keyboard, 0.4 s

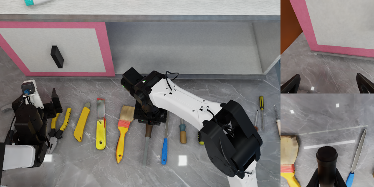R 28 841 284, 2 100 -3, 99 -3 -14, 25. L -347 795 364, -21 34 92, 98 8 20, 96. Camera 879, -1 91 42, 100 1 0

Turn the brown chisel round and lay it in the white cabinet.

R> r1 w1 x18
